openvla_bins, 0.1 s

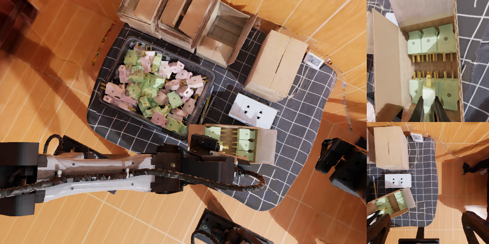R 298 62 473, 20 -31 93, 90 44 -4, 93. L 83 67 700, 48 -18 86, -12 96 27, 14. Camera 784, 0 -12 -99

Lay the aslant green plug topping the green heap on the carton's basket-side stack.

128 128 128 128 128 128 255 128 132 129 137 129 129 0
